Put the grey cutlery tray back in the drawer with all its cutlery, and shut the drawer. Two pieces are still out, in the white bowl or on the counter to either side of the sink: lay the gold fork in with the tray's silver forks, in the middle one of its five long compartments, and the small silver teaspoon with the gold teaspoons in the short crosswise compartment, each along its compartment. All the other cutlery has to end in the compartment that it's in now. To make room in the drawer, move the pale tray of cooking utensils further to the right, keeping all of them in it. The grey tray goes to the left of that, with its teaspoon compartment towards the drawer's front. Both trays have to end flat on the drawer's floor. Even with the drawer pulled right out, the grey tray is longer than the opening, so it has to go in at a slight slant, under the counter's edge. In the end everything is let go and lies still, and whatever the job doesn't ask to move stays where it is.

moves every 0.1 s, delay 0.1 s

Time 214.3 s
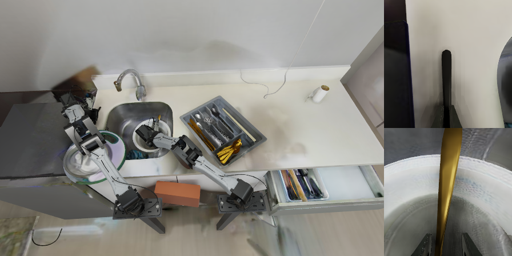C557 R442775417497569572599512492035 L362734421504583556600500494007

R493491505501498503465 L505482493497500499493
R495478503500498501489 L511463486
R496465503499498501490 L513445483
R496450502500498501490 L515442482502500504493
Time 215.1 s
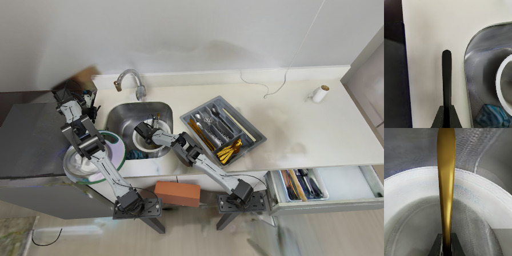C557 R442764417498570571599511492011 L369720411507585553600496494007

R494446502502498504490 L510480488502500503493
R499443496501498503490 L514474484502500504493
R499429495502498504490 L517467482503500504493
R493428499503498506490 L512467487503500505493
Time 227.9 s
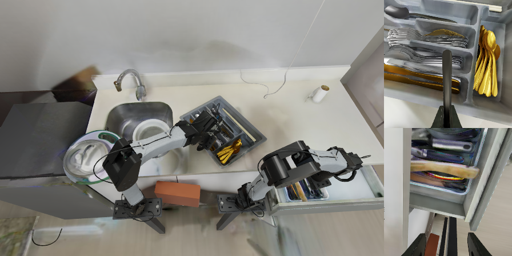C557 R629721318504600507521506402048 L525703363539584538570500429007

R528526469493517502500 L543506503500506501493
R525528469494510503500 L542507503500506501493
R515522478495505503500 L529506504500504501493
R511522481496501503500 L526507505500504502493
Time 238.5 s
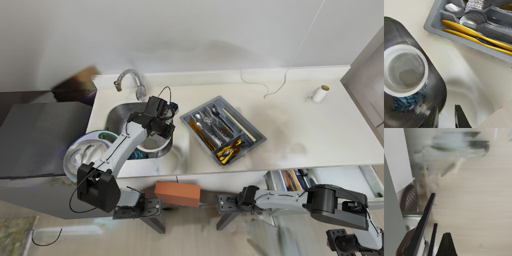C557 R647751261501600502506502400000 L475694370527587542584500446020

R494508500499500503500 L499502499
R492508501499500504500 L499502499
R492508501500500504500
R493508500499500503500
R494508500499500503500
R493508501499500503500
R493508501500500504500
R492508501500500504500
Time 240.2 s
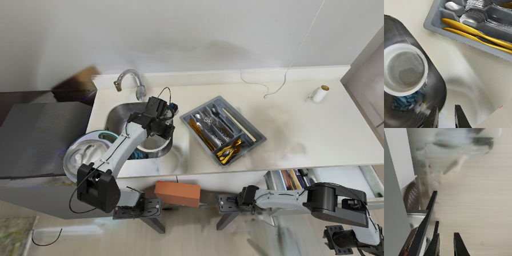C557 R646752268498600503507503400023 L475694369527587541584499446020

R492481543498502500514
R491484541498503500521
R490486541498503501516
R488490542499503501511
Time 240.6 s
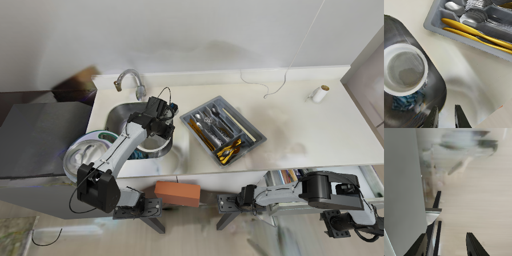C557 R646746282499600502508502400052 L475694369527587541584499446020

R488492542498503501500
R488500540498504501500
R489505537498504501500
R489506524498504502500
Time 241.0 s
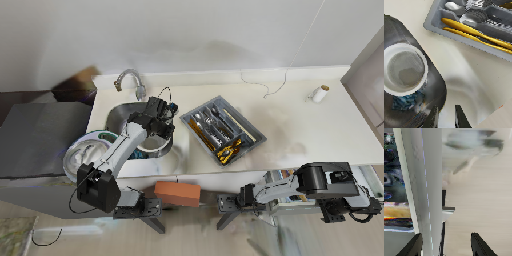C557 R644746296497600502508502400055 L475694369527587541584499446020

R492511513498503500500
R494517506498503500500
R491520505
R489521505498501503500
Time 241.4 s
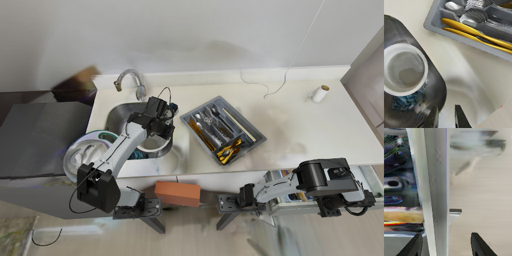C557 R645747298500600502506502400055 L475694369527587541584499446020

R487523504498501504500
R486522503498500504500
R487518503498500504500
R487517503498500504500
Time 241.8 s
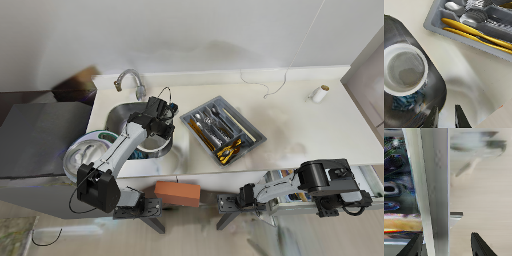C557 R645751298500600502506502400055 L475694369527587541584499446020

R488518503498500504500
R488520503498500504500
R487520503498500504500
R487516503498500504500
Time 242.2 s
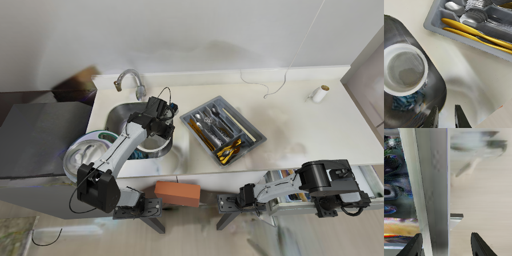C557 R645754298501600502505502400055 L475694369527587541584499446020

R487513503498500504500
R488511503498500504460
R488511503498500504460
R488511503498500504466
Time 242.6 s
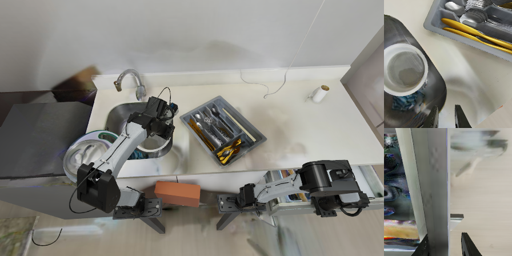C557 R645754300500600503506503400017 L475694369527587541584499446020

R488511498497501503483
R488511497497501503484
R488511497497501504484
R488510497497501504490
R488510497497501503490
R489510497497501503490
R488510497497501504490
R488510497497501504490
R489510497497501503490
R488510497497501503490
R488510497497501504490
R490510486497501504490
R491510475497501503490
R492509464497500503490
R494509452497500504490
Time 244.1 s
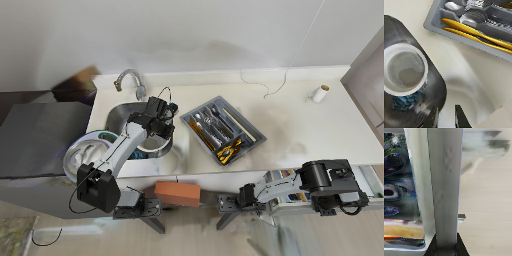C557 R645754298500600503506503400017 L475694369527587541584499446020

R495509444497500504490
R496508443497500503490
R497508446497500503490
R496508450497500503490
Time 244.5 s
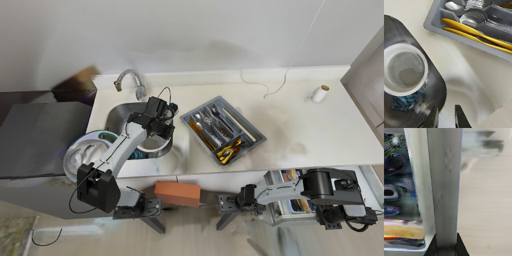C557 R646754283500600503506503400017 L475694369527587541584499446020

R495508465497499503490
R495508468498499503490
R495508470498500504490
R495508474498500504490
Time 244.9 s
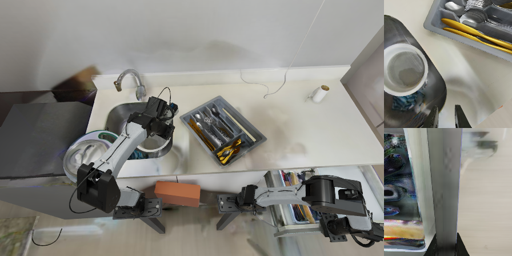C557 R647754274501600502506502400017 L475694369527587541584499446020

R496508474498500503490
R496508476498500503490
R495508478498500503490
R495508482498500503490
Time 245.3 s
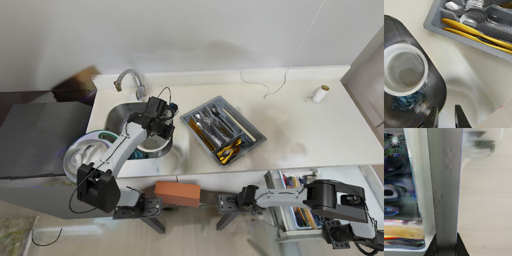C557 R647754269500600502506502400017 L475694369527587541584499446020

R495508483498500503490
R495508484498500503490
R495508483498500503490
R495508482498500503490
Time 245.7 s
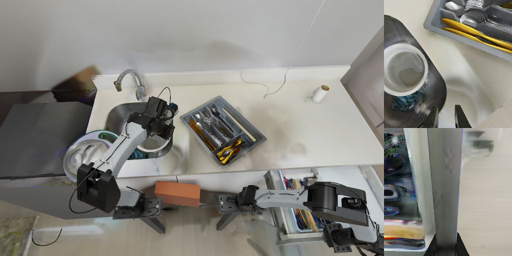C557 R647754266500600502506502400017 L475694369527587541584499446020

R495508482498500503490
R495508484498500503490
R495508487498500503490
R494508489498500503490
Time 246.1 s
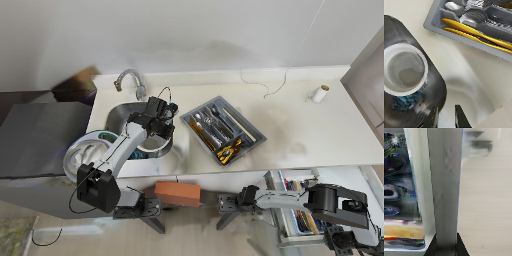C557 R647754264500600502506502400017 L475694369527587541584499446020

R494508489498500503490
R494508489498500503490
R494508489498500503490
R494508489498500503490
R494508489498500503490
R494508489499500503490
R493505492499500503524
R494502495498500503524
R495502495498500503518
R496502500
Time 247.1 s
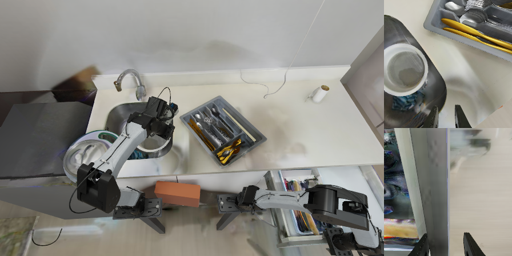C557 R646754262499600501505501400039 L475694369527587541584499446020

R497487502
R497472504
R495464511499500498507
R497457516498500493507
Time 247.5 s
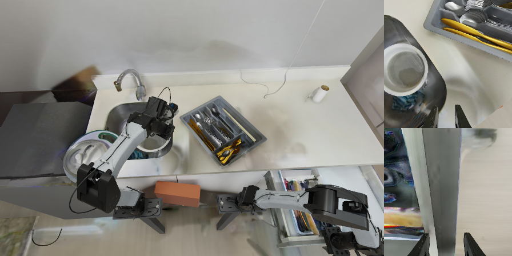C557 R643752264494600503505504400043 L475694369527587541584499446020

R489467527498500492513
R479485537499500494510
R473499540500500496515
R472501540501501497511
